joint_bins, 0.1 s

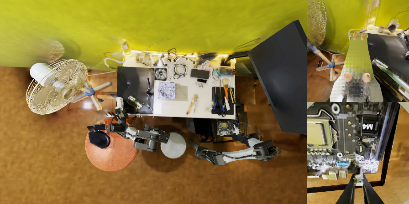R joints -50 152 66 -1 -6 -74, 234 -474 388, 12 3 -99, 41 -91 2, 18. L joints 99 91 27 17 59 41, 95 538 695, 79 49 -38, 53 -85 2, 34. Camera 124 300 1834, 8 3 -100, 37 -93 1

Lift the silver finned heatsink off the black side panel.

128 130 129 129 129 128 0 128 128 128 128 124 127 0
